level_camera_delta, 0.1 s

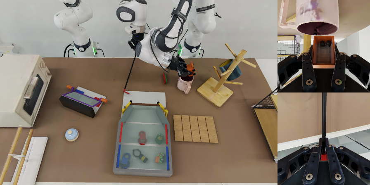R -4 846 938, -7 99 -15, -98 -4 20, 9. L 301 749 688, 87 50 7, -6 -3 100, 43. Camera 886, 1 82 58, 100 -1 0

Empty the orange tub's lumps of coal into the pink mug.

R500500500500500500491 L490499490498500477460
